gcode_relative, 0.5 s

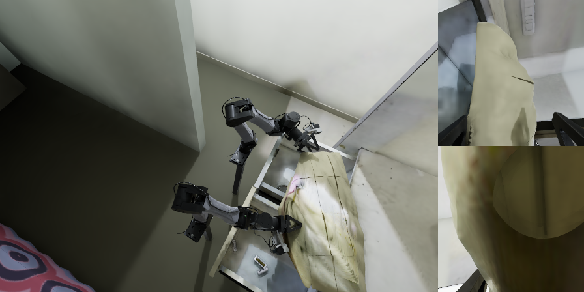R 379 -75 249, 87 46 -19, -20 -3 -98, 63. L 322 291 262, 95 -32 -4, -2 -18 98, 92. Camera 177 -361 1256, -23 39 -89, 86 51 0

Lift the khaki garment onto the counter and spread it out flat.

T1 G91 G1 X0.2 Y0.3 Z6.3 A0.2 B-0.7 C0.0 S54.2
T2 G91 G1 X0.2 Y-1.9 Z-2.6 A0.3 B0.5 C-0.2 S92.0
